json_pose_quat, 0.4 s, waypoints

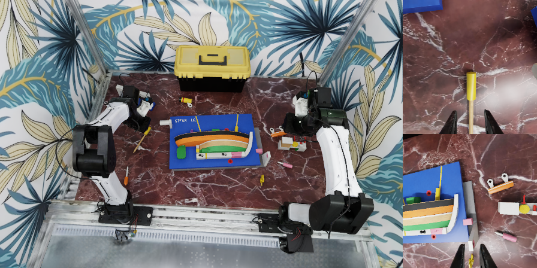R 300 -279 225, 44 21 -88, -2 -97 -25, 15. L 364 289 67, 24 -9 -97, -36 -93 0, 29. Camera -179 10 979, 50 2 -87, 5 -100 1
{"right": {"position": [0.300, -0.279, 0.225], "rotation": [0.119, -0.967, 0.039, -0.220], "gripper": 0.015}, "left": {"position": [0.364, 0.289, 0.067], "rotation": [0.022, 0.975, -0.181, 0.130], "gripper": 0.029}}

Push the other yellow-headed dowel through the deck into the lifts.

{"right": {"position": [0.300, -0.280, 0.225], "rotation": [0.118, -0.967, 0.039, -0.221], "gripper": 0.014}, "left": {"position": [0.377, 0.284, 0.031], "rotation": [0.021, 0.975, -0.180, 0.133], "gripper": 0.030}}
